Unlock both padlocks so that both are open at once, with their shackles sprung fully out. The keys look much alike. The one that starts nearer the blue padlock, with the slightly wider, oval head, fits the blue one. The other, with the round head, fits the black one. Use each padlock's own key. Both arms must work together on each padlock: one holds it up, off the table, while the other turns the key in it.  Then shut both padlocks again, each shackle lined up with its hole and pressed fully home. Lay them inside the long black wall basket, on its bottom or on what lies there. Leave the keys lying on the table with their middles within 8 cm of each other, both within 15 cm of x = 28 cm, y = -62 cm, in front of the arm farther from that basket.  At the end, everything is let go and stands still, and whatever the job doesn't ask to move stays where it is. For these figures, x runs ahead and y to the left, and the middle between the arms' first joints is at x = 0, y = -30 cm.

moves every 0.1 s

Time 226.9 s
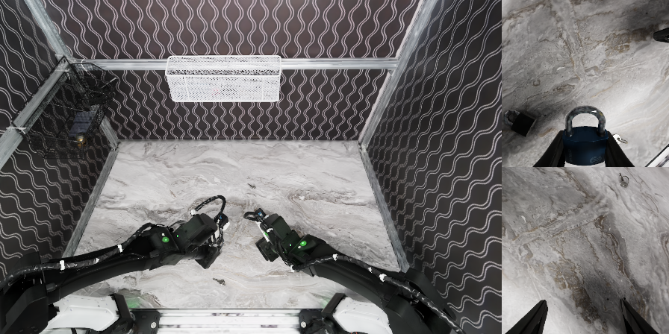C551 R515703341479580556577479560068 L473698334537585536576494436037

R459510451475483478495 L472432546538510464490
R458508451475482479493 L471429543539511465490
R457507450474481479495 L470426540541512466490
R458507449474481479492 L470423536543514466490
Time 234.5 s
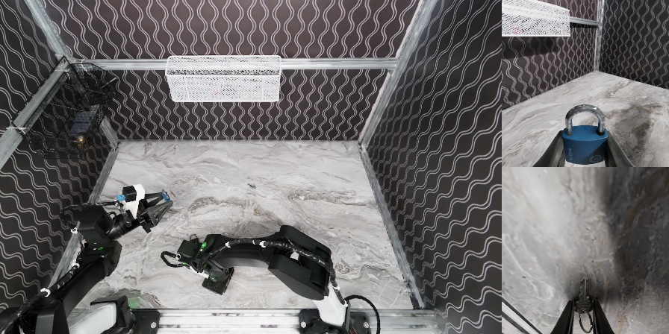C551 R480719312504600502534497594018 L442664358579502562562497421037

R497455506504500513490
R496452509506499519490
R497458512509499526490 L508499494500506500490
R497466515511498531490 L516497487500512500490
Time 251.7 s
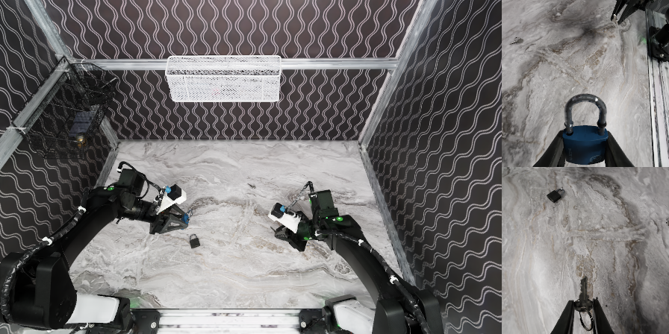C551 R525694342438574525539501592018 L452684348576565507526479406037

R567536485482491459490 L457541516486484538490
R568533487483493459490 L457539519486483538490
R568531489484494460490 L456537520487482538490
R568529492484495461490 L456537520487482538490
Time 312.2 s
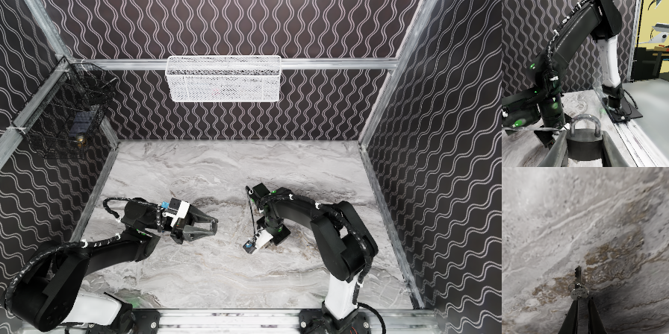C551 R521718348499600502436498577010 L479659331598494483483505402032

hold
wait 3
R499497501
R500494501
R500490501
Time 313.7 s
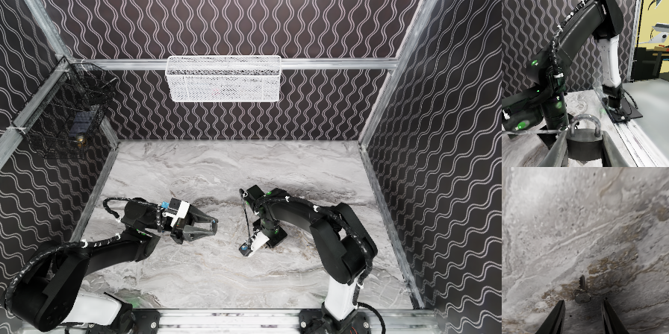C551 R518716345500600500436500577036 L479659331598494483483505402032

R497493496
R498494498
R499494498
R499494498
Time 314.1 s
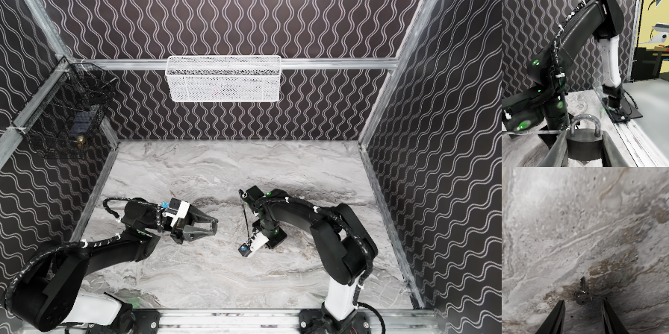C551 R517715345500600500437500577036 L479659331598494483483505402032

R499494498
R498495499
R498497499
hold
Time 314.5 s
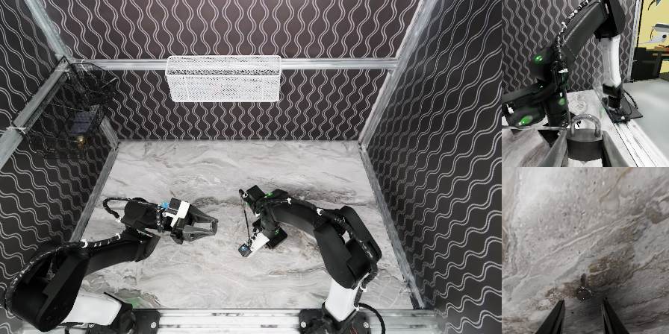C551 R517714344499600502436498577036 L479659331598494483483505402032

hold
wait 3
R497502500
R495504499
R494507498500500500492
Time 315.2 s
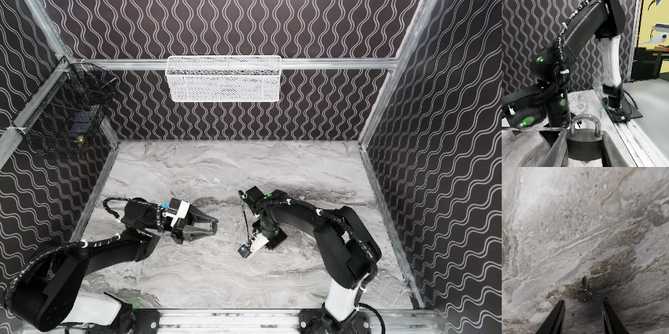C551 R517714344499600502436498577034 L479659331598494483483505402032

R493510497500500500492
R494512498500500500495
R496514499
R498513501
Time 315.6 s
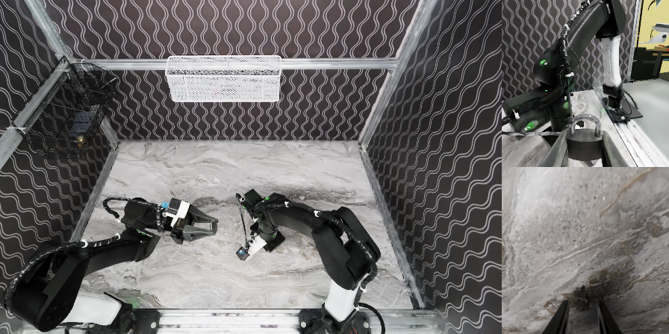C551 R515716343498600503436496577028 L479659331598494483483505402032

R499512501
R499511501
R500510500
R500510499
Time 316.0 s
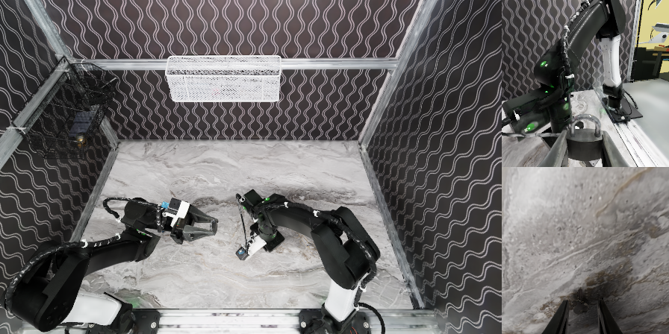C551 R515716343497600504436495577028 L479659331598494483483505402032

R501509499
R501509499
R501508499
R500504500
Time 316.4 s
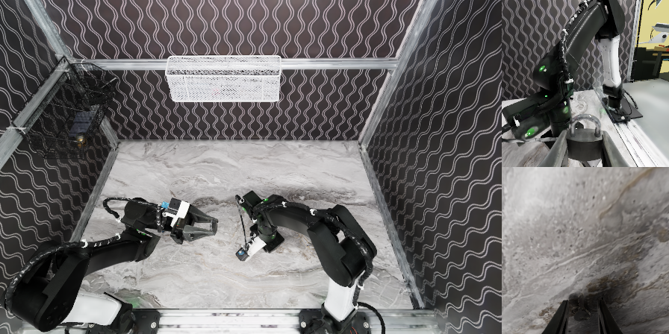C551 R515718343499600502436497577028 L479659331598494483483505402032

R500502500
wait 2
R500502500
R499504499500502500500
R500506497
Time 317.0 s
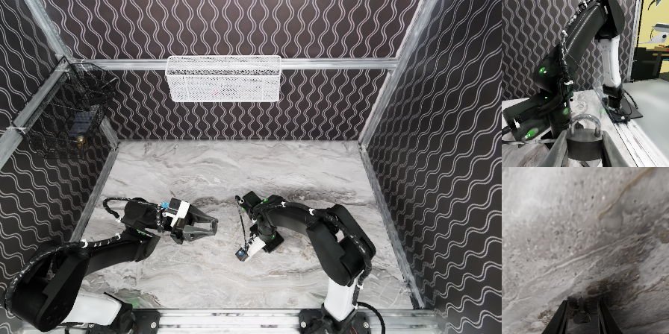C551 R515719343499600503436497577028 L479659331598494483483505402032

R502508496
R502507498
R501505500
R501504501500500500472
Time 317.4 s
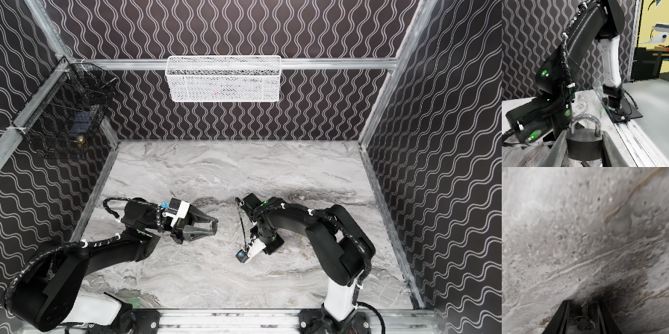C551 R515720342499600503437497578020 L479659331598494483483505402032

R501504501500500500472
R502504499499500499489
R502504499
R502504499
R502504499
R502504499
R502504499
R502504499
R502504499
R501504499
R501504499
R501504499
R502504499
R502500499
R502496499
R501488499
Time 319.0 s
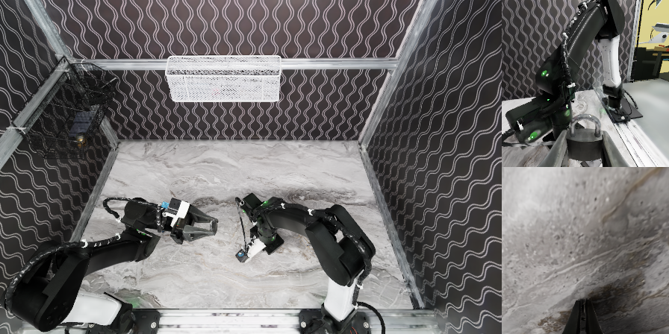C551 R515720342499600503437497578005 L479659331598494483483505402032

R501480499
R501469501501502504496
R499459506503504509496
R497451511507508519496
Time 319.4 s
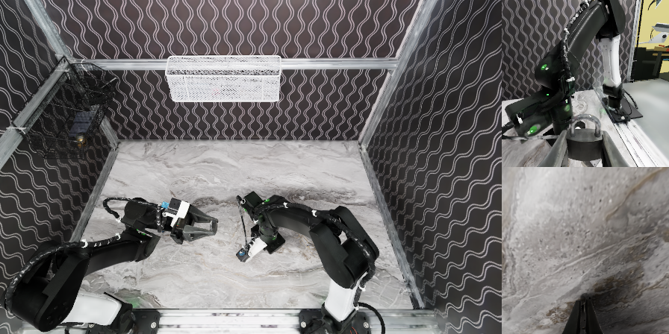C551 R516716342496600502438496579005 L479659331598494483483505402032

R496446515510511526496
R494448518513514534496
R492452518514515538496
R489454520515516542496
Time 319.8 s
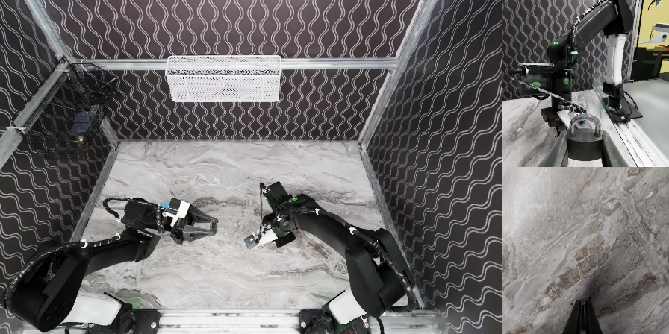C551 R518705345470594514457473586005 L479659331598494483483505402032

R484451525517516545496
R482446529518517547496
R481442531520516548496
R481437533521517548496
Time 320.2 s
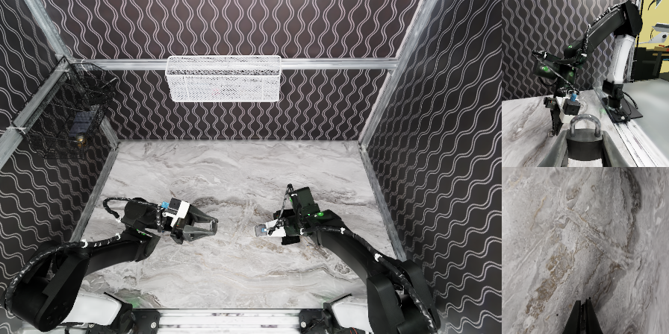C551 R518698350442574534490453588005 L479659331598494483483505402032

R483433533523517548496
R484428534524517549496
R487423535525518549496
R489418535527518549496
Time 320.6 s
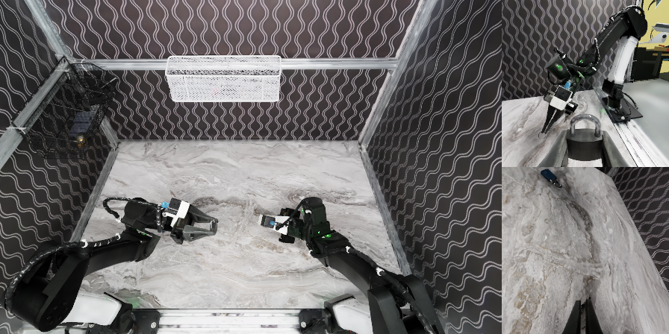C551 R515692356429544555529447580005 L479659331598494483483505402032

R492412535529519550496
R495413533528518546496
R499415529528519544496
R502418522526516537496
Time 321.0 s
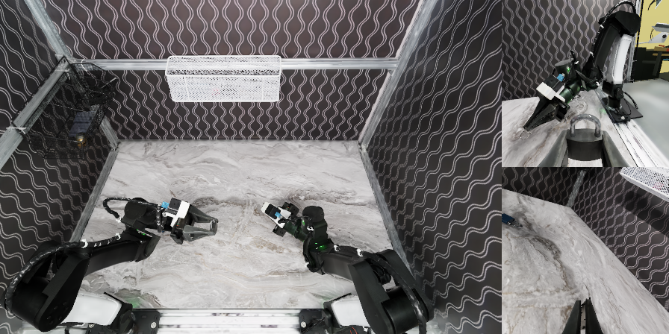C551 R513685363430514570558454567005 L479659331598494483483505402032

R505422516525513531496
R508430510522510523496
R507444505518507516496
R505455502514504511496
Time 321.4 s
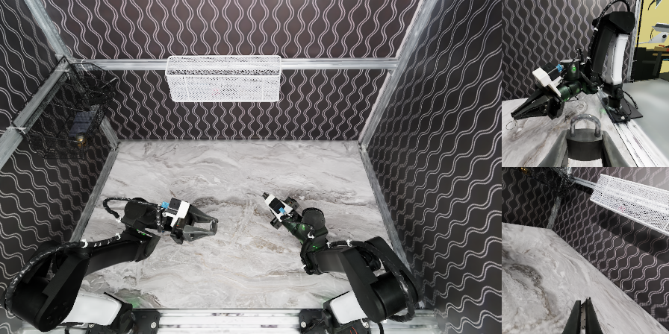C551 R513676367435496576570457557005 L479659331598494483483505402032

R504463501512503509496
R503467500511503507496
R503468500511503507496
R503472500510502506496
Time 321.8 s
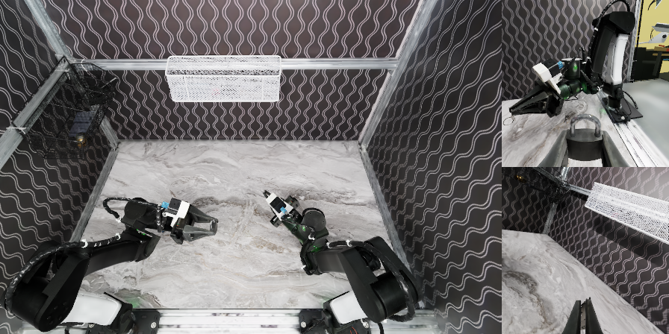C551 R513672367437490577573458554005 L479659331598494483483505402032

R503476500508501505496
R502482500506501503496
R501488500504500502496
R501492501
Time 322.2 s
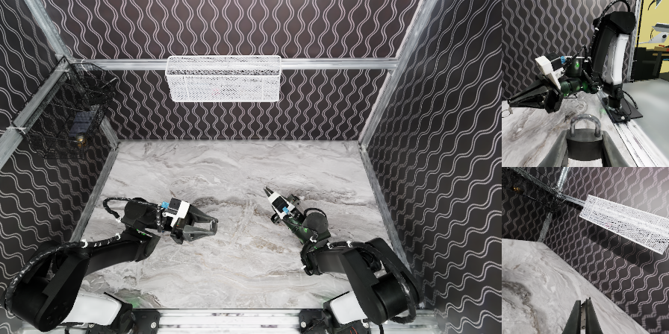C551 R514668367438483577575458551005 L479659331598494483483505402032

R500496502
R499498502
hold
R499502500
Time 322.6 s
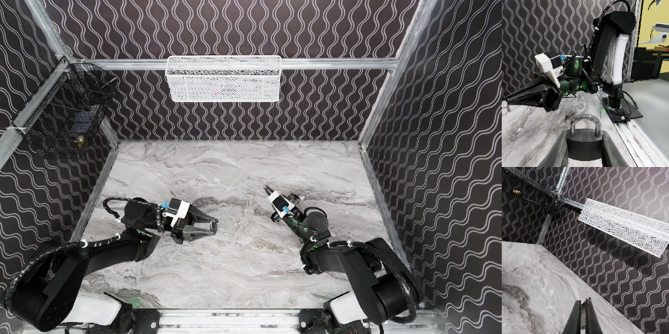C551 R514666367438482576575457550005 L479659331598494483483505402032

R499503500
R499503500
R499503499
R499503500
R499503500
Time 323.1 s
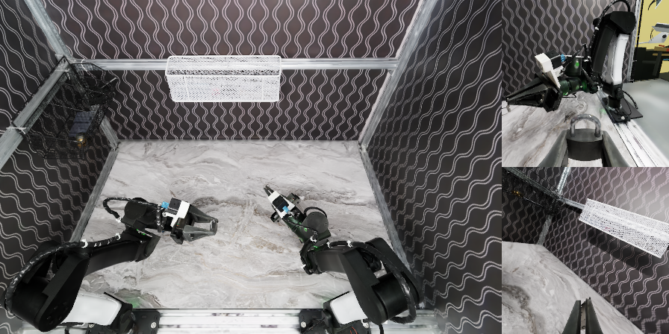C551 R513666367438482576575457551005 L479659331598494483483505402032

R499503500
R500503500
R500503500
R500503501
R500502500
R499510499492501495496
R498518498485501492496
R497528496475502486496
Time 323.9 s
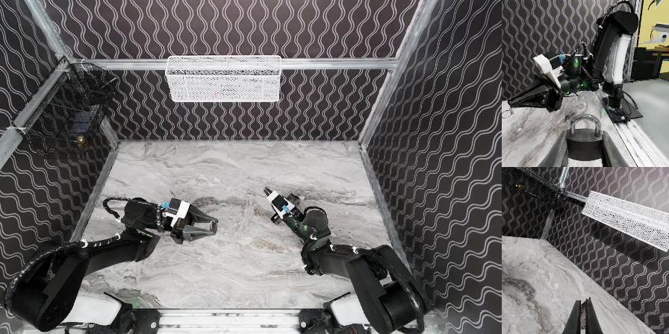C551 R513668366437490577573459554005 L479659331598494483483505402032

R496538496467503482496
R496553496460504477496
R499567494454505473496
R501576490451505471496
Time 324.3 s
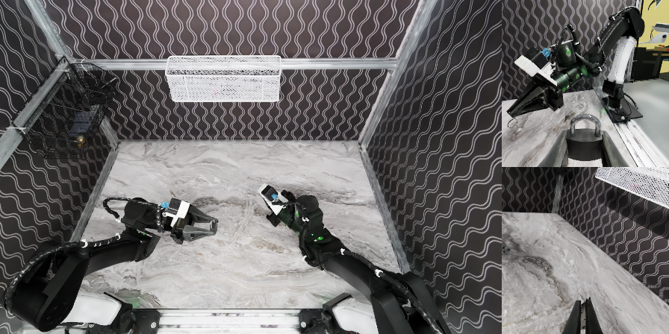C551 R510672366438518576569465564005 L479659331598494483483505402032

R504575486451505471496
R505574483451504471496
R507571480451504471496
R508566477454504473496
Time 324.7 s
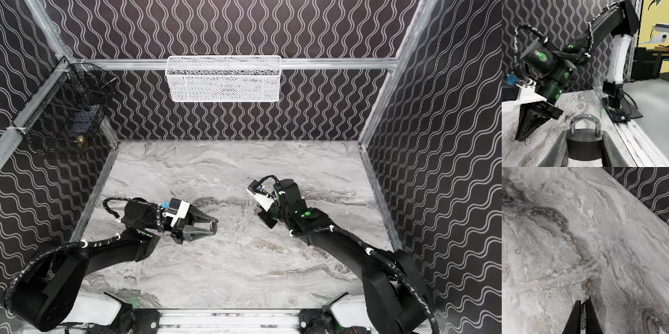C551 R508690365453568556563481575005 L479659331598494483483505402032

R509560475457504475496
R510555475465503480496
R511550477473502484496
R512543479482501488496
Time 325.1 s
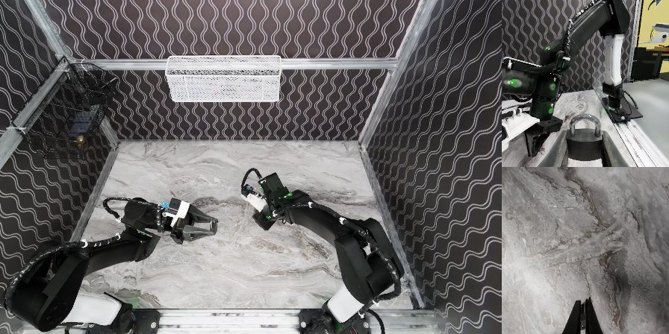C551 R509705361468589532563494577005 L479659331598494483483505402032

R509537483488501490496
R508529487490500490496
R509528487489500488496
R510525487487500486496
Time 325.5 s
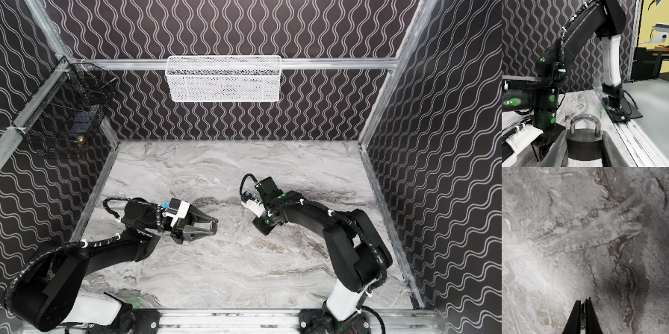C551 R511713359476594524563496577005 L479659331598494483483505402032

R510520488487500485496
R510517488486500484496
R512519485484500482496
R513520483483499481496
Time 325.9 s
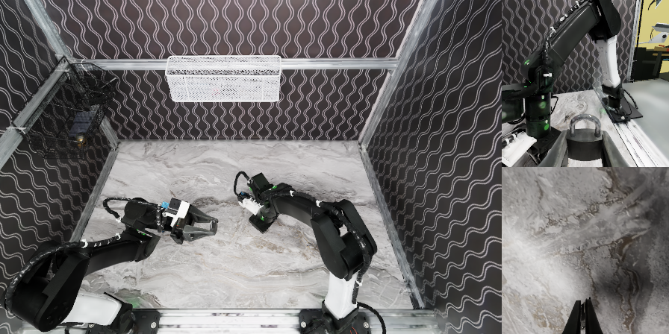C551 R510714360486598516563496577005 L479659331598494483483505402032

R514521481483499481496
R516521480485499484496
R516520480487500486496
R517519479489500488496
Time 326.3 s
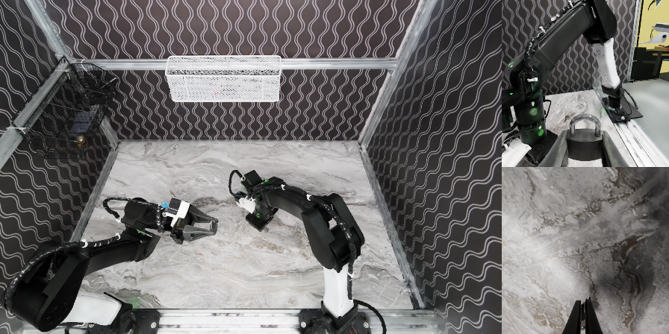C551 R510715360493599510563496578005 L479659331598494483483505402032

R516518480489499489496
R516518480490499490496
R515518481490499491496
R515517481491499492496
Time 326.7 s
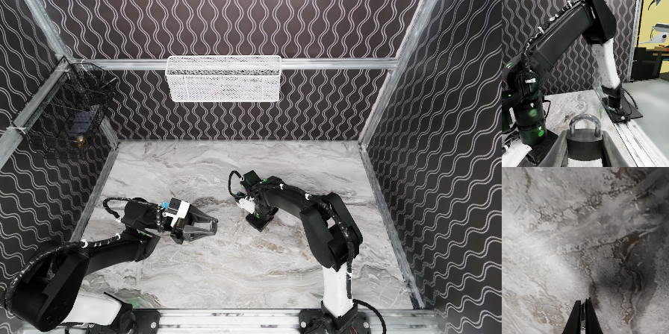C551 R510715360496600509563496578005 L479659331598494483483505402032

R513516483492499493496
R510513486494499495496
R506504491497499497496
R503499495
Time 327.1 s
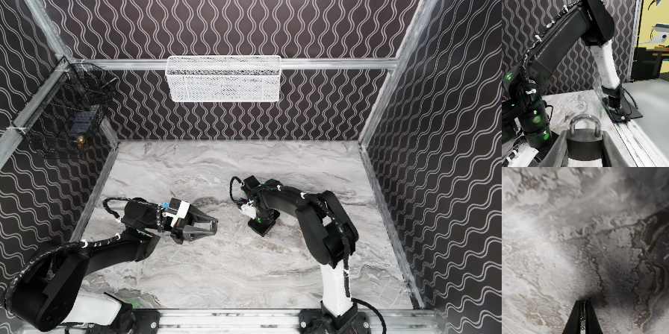C551 R513720356502600502563497578005 L479659331598494483483505402032

R501498498
R500498498
R499498499
R499498500
R499498500
R500498500
R500498500
R500498500
R499498500
R500498500
R500498500
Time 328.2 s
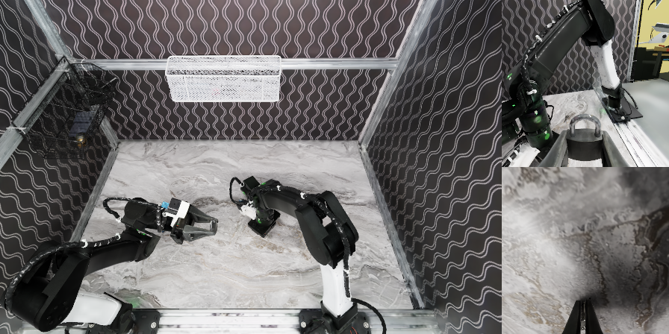C551 R514720355503600502562497578005 L479659331598494483483505402032

R499498500
R499498501
R499498502
R499498502
R499498502
R499498502
R499498502
R499499502
R499499502
R499499502
R499499502500500501532
R499499502500500501532
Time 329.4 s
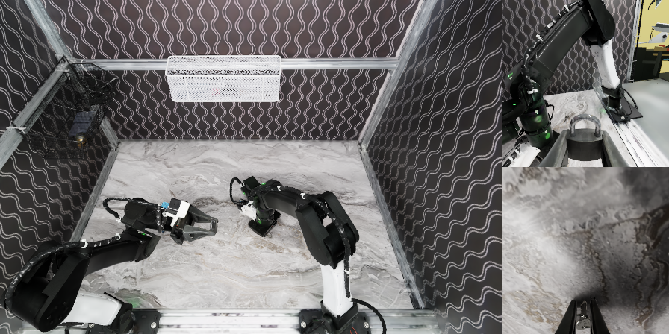C551 R514720355503600502562497578024 L479659331598494483483505402032

R499499502500500500522
R499499502
hold
hold
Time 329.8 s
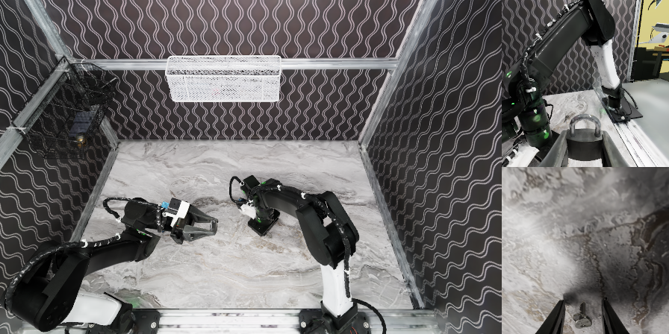C551 R513719356502600502562497579035 L479659331598494483483505402032

R501502499500501500516
R501502499500501500516
R501502499500501500509
hold
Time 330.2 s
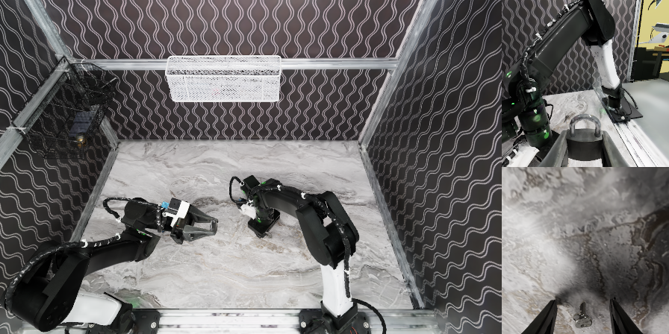C551 R514719356503600502562497579051 L479659331598494483483505402032

R501502499
R501502499
R503501497
R505501495
R509500492
R511497491
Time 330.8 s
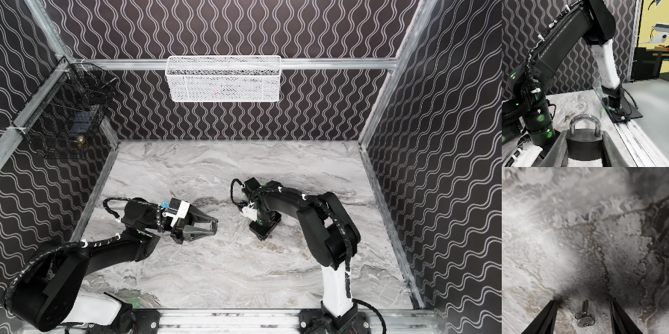C551 R515720353503600501562497579051 L479659331598494483483505402032

R511496491
R511496493
R509498495
R507499496
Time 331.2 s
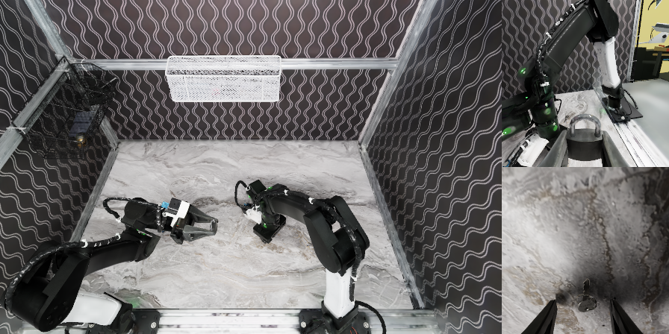C551 R518719351503600502563497578051 L479659331598494483483505402032

R504500498
hold
hold
hold
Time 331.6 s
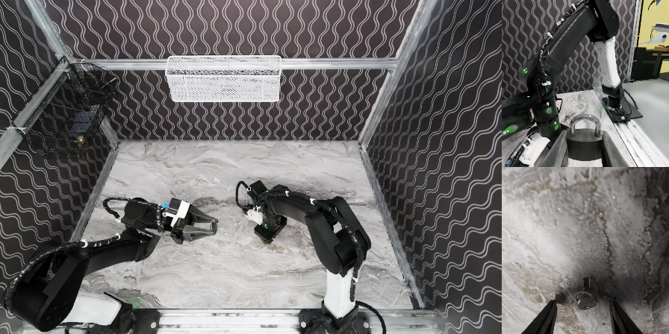C551 R519719350503600502563497578051 L479659331598494483483505402032

hold
hold
hold
hold
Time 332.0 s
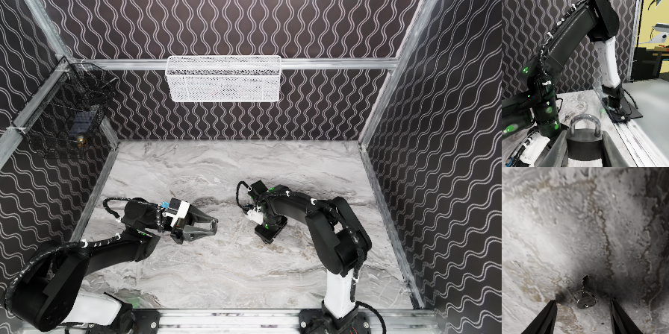C551 R519719350503600502562497578051 L479659331598494483483505402032

hold
hold
R503500500500501500490
R505500499500503500490
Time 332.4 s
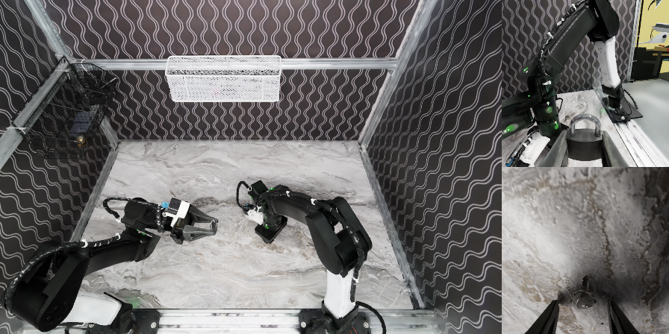C551 R520719350503600502562497578045 L479659331598494483483505402032

R505500499500502500495
R502499500
R500502500
R499504500
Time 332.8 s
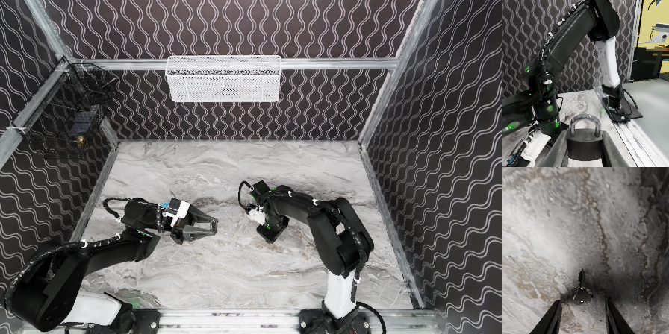C551 R521719350503600502563497578042 L479659331598494483483505402032

R500507499
R501509498
R501508498
R501507499
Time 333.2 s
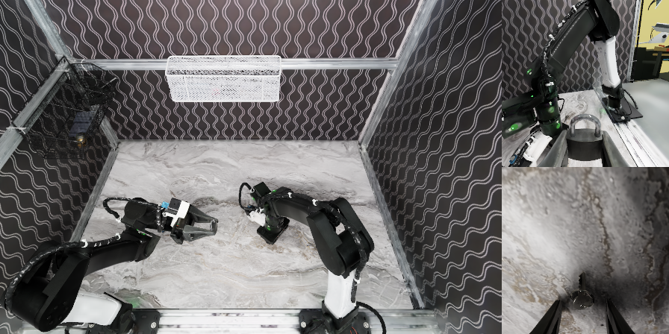C551 R521720350502600503563497578042 L479659331598494483483505402032

R501506498499501499460
R501506498499501499460
R502506498499501499480
R501506498
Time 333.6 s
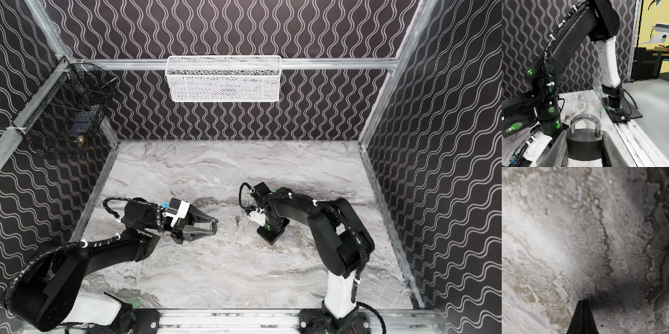C551 R521720350502600503563496578000 L479659331598494483483505402032

R501506497
R502506497
R502506497
R502506497
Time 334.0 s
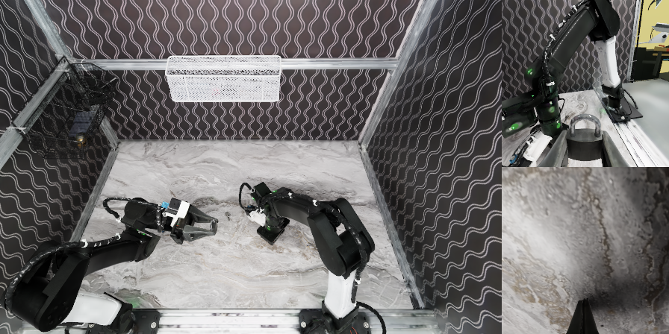C551 R521720350502600503563496578000 L479659331598494483483505402032

R502506497
R502506497
R502506497
R501506497
R502506497
R502505497
R501501498
R501497498
R493491501498504499514
R485485505498507499506
R469481514499514499508
R456482519499519499500
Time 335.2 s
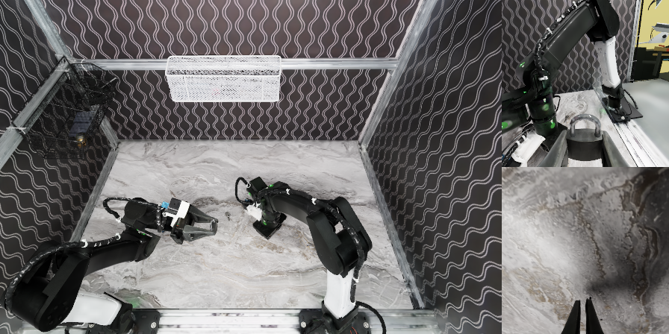C551 R518716352501600504567496574006 L479659331598494483483505402032

R445488521497525499516
R441491521496530498512
R442493520496532498517
R445495518496532498511
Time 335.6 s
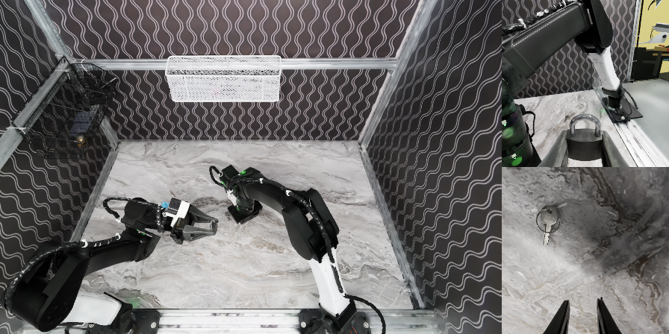C551 R494712363500600505584497555029 L479659331598494483483505402032

R458500511495528497509
R469504507495524497500
R485509499495517496500
R493510495495511496500
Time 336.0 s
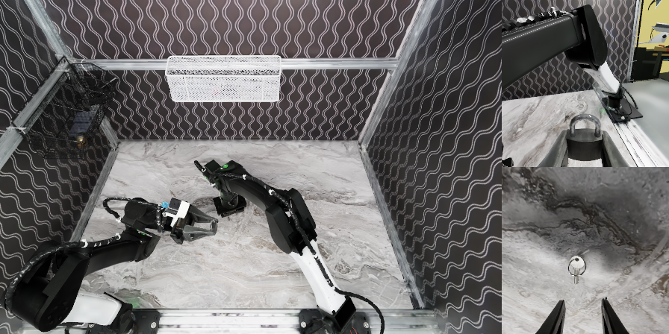C551 R484713367501600503593498537035 L479659331598494483483505402032

R498508494496506497500
R497505496498504498500
R497503497
R496503498
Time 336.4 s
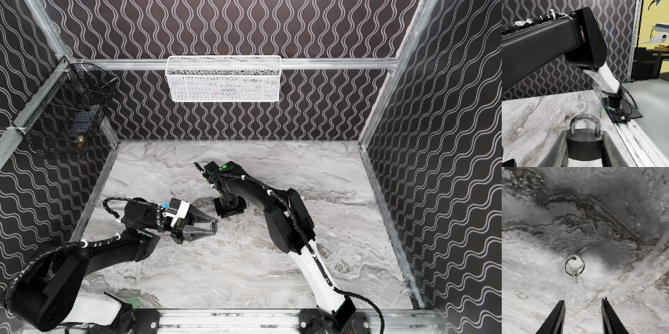C551 R484713367503600501594497534035 L479659331598494483483505402032

R496503497
R496503498
R497502498
R498502499
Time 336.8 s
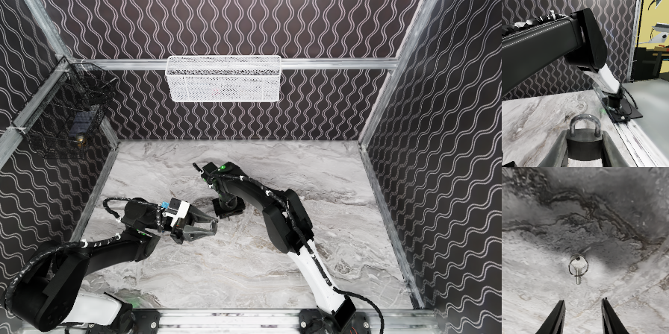C551 R483714366503600501594497533035 L479659331598494483483505402032

hold
hold
hold
hold
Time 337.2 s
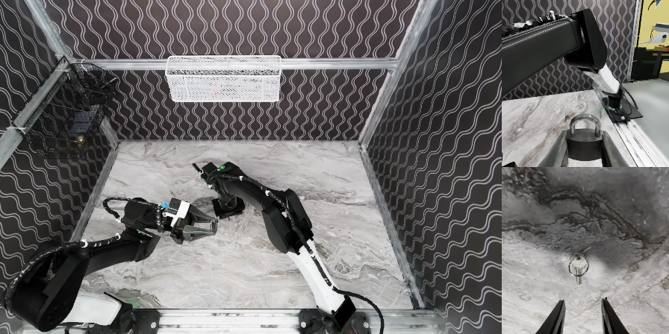C551 R483714366504600500594496533035 L479659331598494483483505402032

R498502502
R497504504500499500500
R496507505500498500492
R496509504500498500492
